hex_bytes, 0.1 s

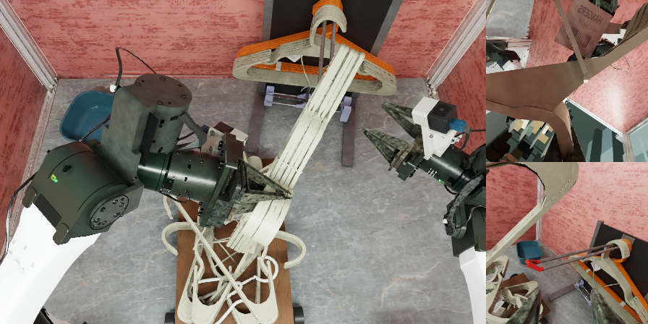R 227 520 337, -73 5 68, 67 -17 73, 51. L 48 439 173, 94 34 -11, 35 -83 43, 7. Camera 913, 1 89 45, 100 -1 0

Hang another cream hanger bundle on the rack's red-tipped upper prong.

87C7A37DC85A8358CE7477FB7FE7FD806809806FFF
